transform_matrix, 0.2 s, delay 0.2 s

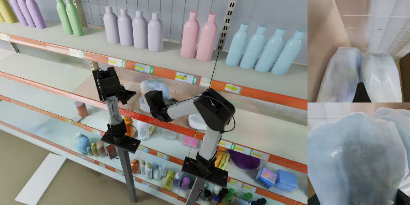R 245 121 145, 85 39 -35, -31 -16 -94, 82. L 285 281 100, 78 -61 -17, 15 -8 99, 0. Camera -435 -141 811, 67 27 -69, 38 -93 0
right matrix: 0.417 -0.309 0.855 0.245 -0.909 -0.155 0.387 0.121 0.013 -0.938 -0.346 0.145; gripper: 0.082
left matrix: 0.612 0.146 0.777 0.285 0.790 -0.083 -0.607 0.281 -0.025 0.986 -0.166 0.100; gripper: 0.000

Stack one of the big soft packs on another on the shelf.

right matrix: 0.414 -0.315 0.854 0.246 -0.910 -0.155 0.384 0.123 0.011 -0.936 -0.351 0.140; gripper: 0.079
left matrix: 0.614 0.145 0.776 0.285 0.789 -0.082 -0.609 0.281 -0.024 0.986 -0.165 0.100
